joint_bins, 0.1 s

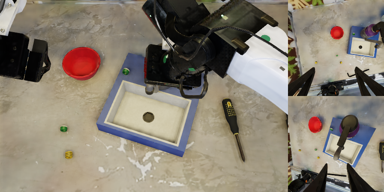R joints 40 100 99 -65 0 42, 310 -32 212, 30 27 -91, 3 -96 -27, 44. L joints -18 82 99 -81 -3 -6, 296 219 288, 43 -9 -90, -20 -98 0, 94. Camera 4 0 696, 48 0 -88, 0 -100 0

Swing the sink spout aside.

127 129 121 136 128 122 120 128 128 128 128 128 128 255
